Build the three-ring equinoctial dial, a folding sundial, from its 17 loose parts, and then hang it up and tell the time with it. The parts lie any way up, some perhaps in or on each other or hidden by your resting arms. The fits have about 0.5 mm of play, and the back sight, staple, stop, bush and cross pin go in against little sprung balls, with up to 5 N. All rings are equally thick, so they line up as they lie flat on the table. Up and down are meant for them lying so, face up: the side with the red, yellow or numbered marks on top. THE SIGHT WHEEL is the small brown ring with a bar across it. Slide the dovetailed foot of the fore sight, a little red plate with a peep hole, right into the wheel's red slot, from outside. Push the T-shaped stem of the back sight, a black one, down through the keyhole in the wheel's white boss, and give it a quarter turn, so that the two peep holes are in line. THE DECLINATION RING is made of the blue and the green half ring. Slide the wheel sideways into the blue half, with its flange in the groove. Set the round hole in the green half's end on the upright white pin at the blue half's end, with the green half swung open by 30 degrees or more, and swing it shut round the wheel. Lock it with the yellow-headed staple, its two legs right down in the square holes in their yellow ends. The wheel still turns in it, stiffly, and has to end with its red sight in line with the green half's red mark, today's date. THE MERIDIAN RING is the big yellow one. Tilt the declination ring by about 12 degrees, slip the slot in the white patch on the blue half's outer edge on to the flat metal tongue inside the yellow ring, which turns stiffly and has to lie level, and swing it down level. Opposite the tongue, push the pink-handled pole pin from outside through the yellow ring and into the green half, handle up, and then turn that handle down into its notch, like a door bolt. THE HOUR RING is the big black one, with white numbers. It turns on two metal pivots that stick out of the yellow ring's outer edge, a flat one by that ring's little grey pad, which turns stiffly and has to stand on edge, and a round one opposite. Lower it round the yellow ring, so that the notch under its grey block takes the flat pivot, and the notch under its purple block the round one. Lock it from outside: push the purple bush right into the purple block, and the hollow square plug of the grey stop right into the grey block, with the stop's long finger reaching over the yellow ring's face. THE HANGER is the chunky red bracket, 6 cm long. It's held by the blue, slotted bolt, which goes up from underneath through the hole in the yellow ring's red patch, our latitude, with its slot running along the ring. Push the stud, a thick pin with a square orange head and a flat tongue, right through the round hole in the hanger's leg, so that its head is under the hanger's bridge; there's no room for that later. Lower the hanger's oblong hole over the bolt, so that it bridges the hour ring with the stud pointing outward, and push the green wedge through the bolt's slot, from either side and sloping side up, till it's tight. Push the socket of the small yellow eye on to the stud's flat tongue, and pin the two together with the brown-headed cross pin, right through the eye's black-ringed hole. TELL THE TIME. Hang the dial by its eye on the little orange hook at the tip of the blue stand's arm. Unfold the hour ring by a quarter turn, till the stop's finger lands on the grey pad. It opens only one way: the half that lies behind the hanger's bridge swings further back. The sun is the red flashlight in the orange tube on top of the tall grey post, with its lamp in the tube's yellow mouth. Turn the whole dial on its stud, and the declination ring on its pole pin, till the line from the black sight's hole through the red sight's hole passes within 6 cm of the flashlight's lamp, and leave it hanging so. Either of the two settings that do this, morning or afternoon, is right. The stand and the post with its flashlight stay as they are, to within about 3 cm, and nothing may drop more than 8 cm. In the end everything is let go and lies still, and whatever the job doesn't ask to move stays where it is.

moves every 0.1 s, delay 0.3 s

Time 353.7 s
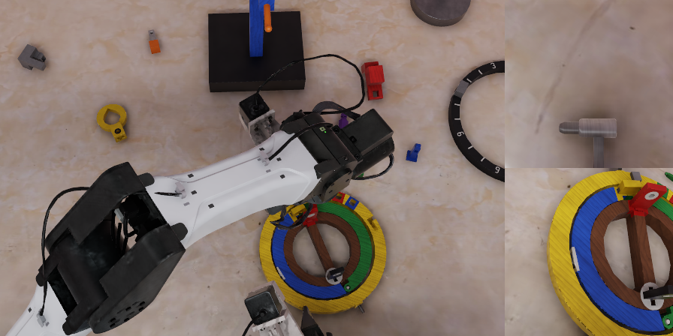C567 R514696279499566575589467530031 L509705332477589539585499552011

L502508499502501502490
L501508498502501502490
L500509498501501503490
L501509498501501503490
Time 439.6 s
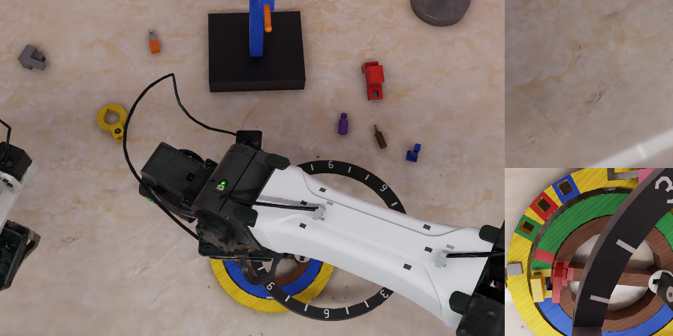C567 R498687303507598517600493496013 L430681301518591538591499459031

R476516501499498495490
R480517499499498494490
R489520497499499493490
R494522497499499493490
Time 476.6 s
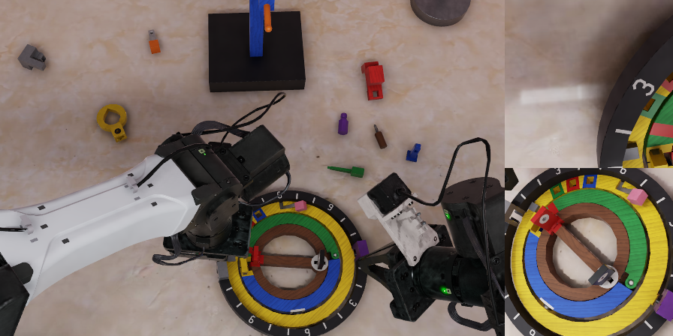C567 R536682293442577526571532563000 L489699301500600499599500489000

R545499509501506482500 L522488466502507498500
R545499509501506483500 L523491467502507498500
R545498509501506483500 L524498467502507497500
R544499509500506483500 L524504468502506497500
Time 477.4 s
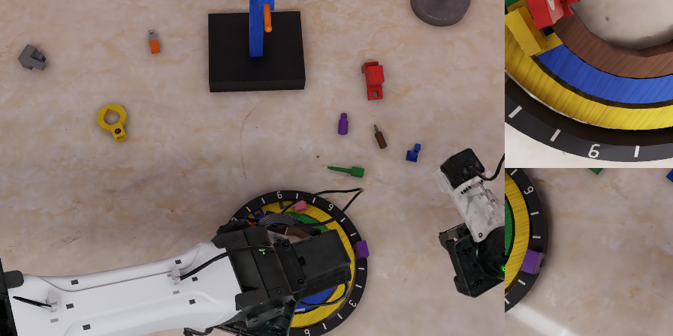C567 R561681301470587538588510547000 L501698277500600499595500469000

R513497500500501493500 L503521493
R509497499499500495500 L503518496
R507497499499500496500 L503514496
R506497499499500496500 L501514498
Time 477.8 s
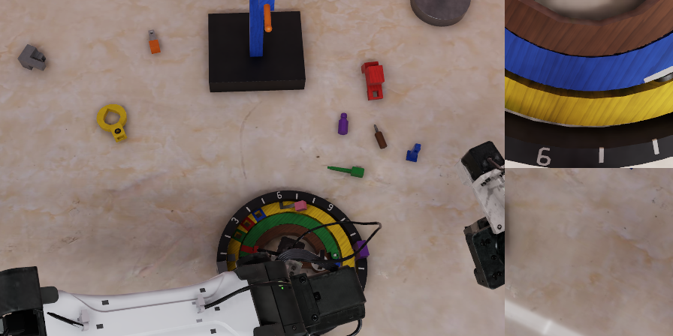C567 R568681303478590538590504543000 L504703273500600499594500465000

R506497499499500496500 L501512500
R505497499499500497500 L501511501
R504498499 L503509503
R503500499 L504506505
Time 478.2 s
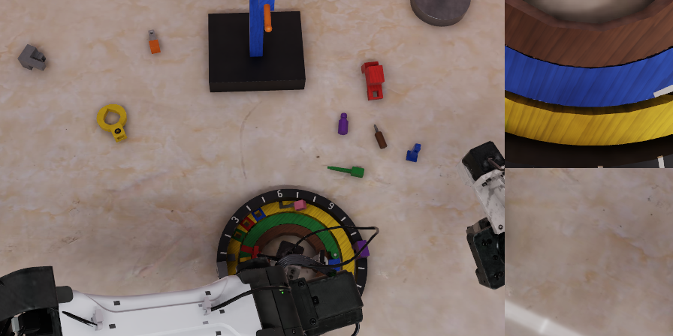C567 R568681303480590538590502543000 L504707272500600499594500466000

R502501499 L504505507
L505503508
L507501509
L507500508
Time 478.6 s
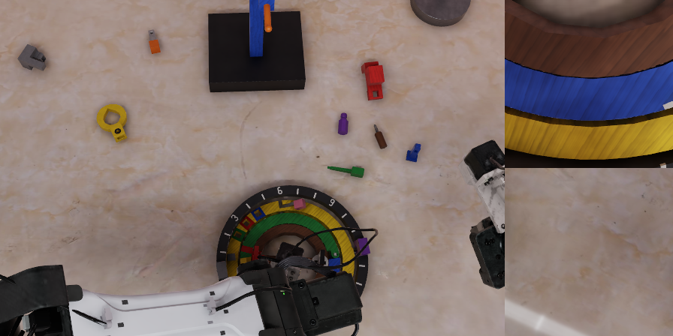C567 R569680302481591537590501543000 L504709273500600499594500466000

L507499507
L506499506
L506499505
L506499505
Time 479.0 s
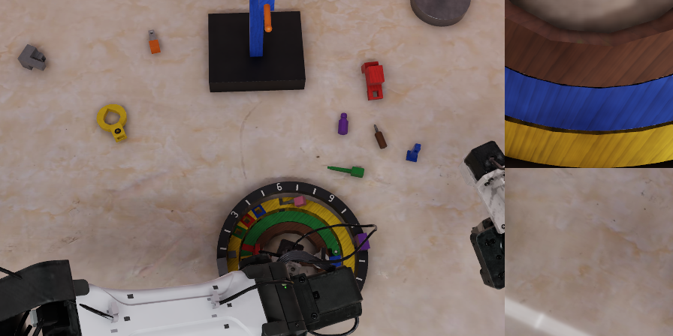C567 R570681302482591537590501543000 L504710273499600498594500466000

L506499505
L505499505
L503500503
L502500502
L502500502
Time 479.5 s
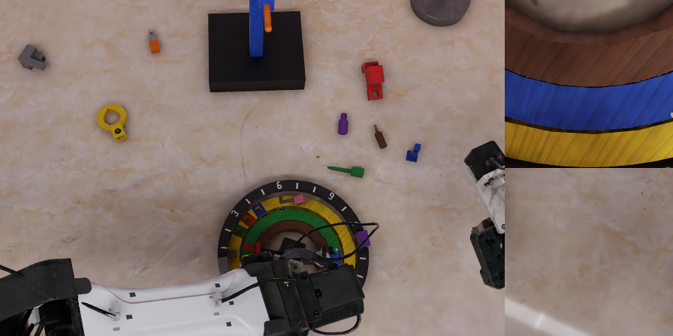C567 R570681302482591537590501543000 L505710274499600499594500465000

L501500502
hold
hold
hold
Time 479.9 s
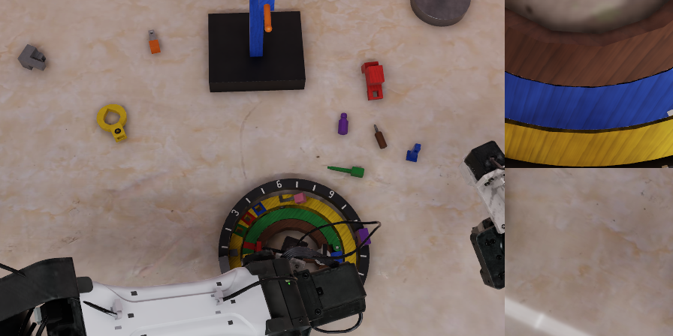C567 R570681302482591537590501543000 L506710274500600499594500465000

L497490500501499502500
L496480500
L498466502503499500500
L498455502505500498500
L494446504509499494500
L492441505512499491500
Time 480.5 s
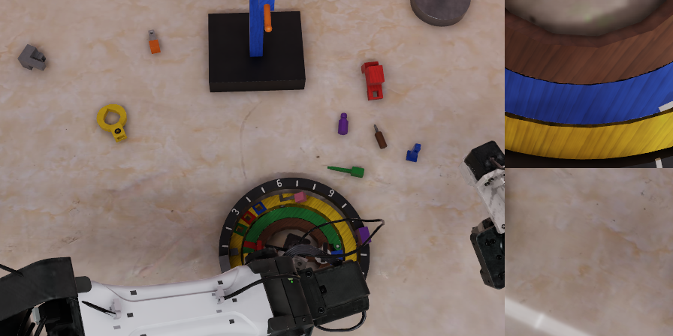C567 R570681302482591537590501543000 L506708276499600500594501465000

L488441506515498489500
L487445507516498489500
L485448507517498489500
L485451506517498490500
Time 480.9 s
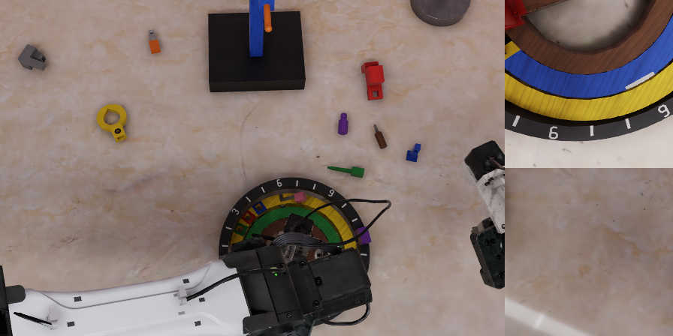C567 R570681302482591537590500543000 L507693280508599511594497465000

L485454505516498490500
L487456505515498490500
L489466503512499492500
L491475500509499494500
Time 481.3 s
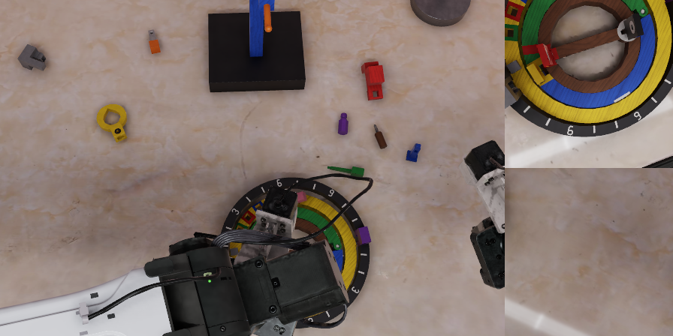C567 R570680302482591537590500543000 L505675284521593530593490466000

L494487497505500497500
L496494495502501498500
L498497493
L498498492
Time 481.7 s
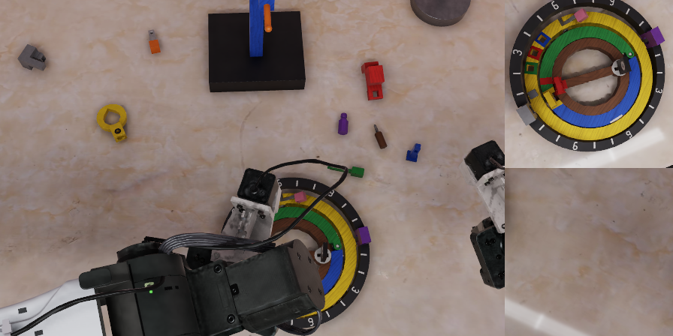C567 R570680302482591537590500543000 L503665287528587542593486467000

L498498492
L498498492
L499498493
L499499495
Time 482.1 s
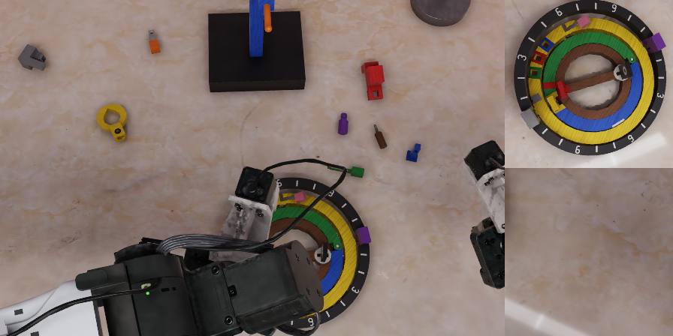C567 R570680302482591537590501543000 L503664288528586544593487467000

L500500497
L500502499
L501501499
hold
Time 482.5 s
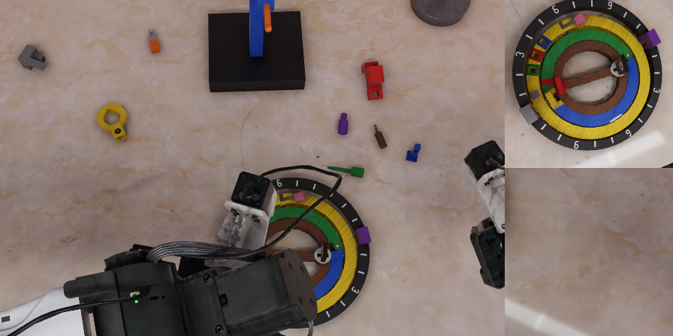C567 R570680302482591537590501543000 L502663286529585544593486466000

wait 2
L500503500498504502529
L498506501498509505529
L496510503497514509519
L493514506497518512500
L492518508497521515500
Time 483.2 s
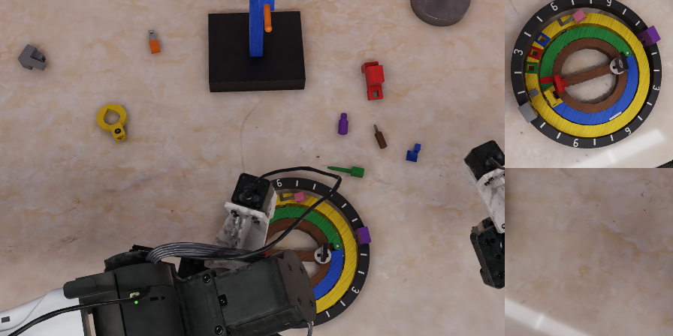C567 R570680302482591537590501543000 L502664286530585543593485465010

L491521506496523517500
L491524505495525518500
L490522505495525518500
L491520505495526517500
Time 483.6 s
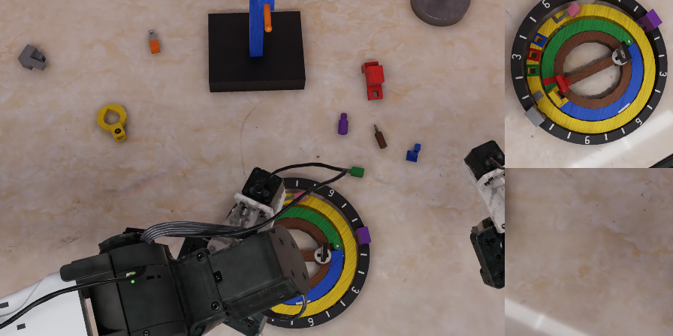C567 R570680302482591537590501543000 L501666288529589536587491451028

L492518505495526517500
L493516506495526516500
L493514507496525515500
L492514507495525515500
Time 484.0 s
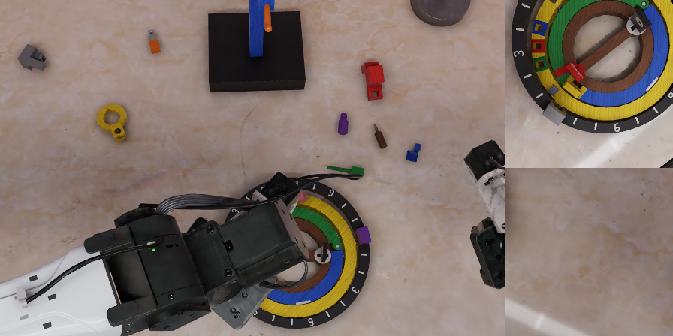C567 R570680302482591537590501543000 L498672289521594527575502434028

L491514507495525516500
L492514507495524515500
L492513506495522514500
L492510505496518512500
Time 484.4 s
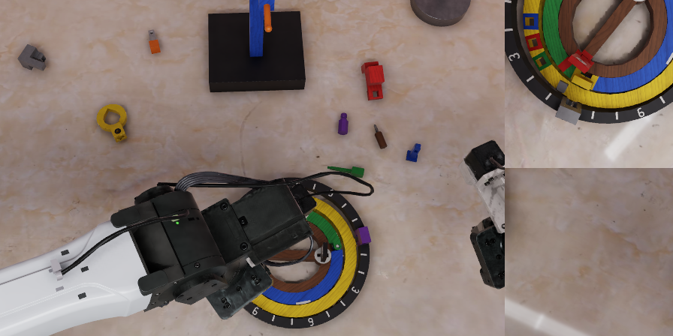C567 R570680302482591537590501543000 L496677292513597520557509418028

L494508505496515510500
L494508505496513509500
L494508506496513510500
L494507505496510509500
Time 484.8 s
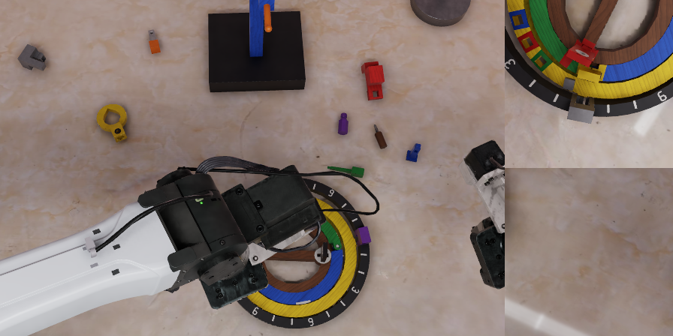C567 R570680302482591537590501543000 L494681293505599516539513409029

L494506505496509508500
L494506504497508507500
L495505504497506506500
L496504503498504505500
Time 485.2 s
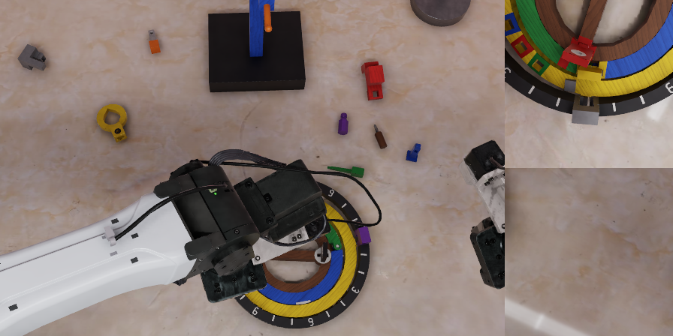C567 R570680302482591537590501543000 L494683294500599514528513405029

L496502503498502504500
L496501503498501504500
L496501503498501504500
L496501503498500503500
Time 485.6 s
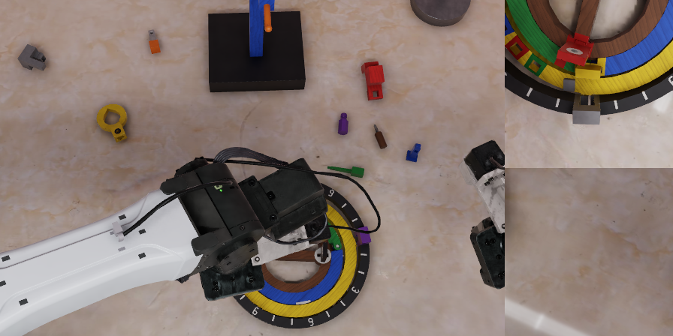C567 R570680302482591537590501543000 L493684295498599512523513403029

L497502502499500503500
L497502501
hold
hold
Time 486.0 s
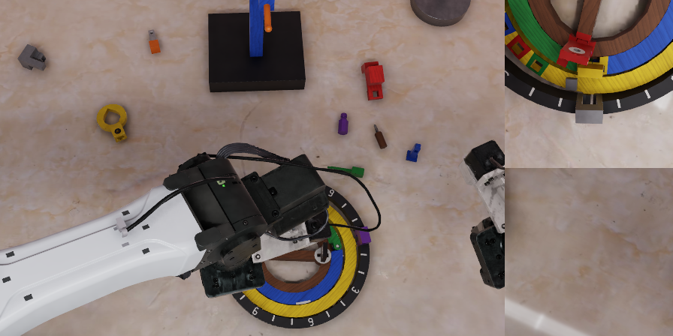C567 R570680302482591537590501543000 L493684295497599512522512403029

hold
hold
hold
L501508502
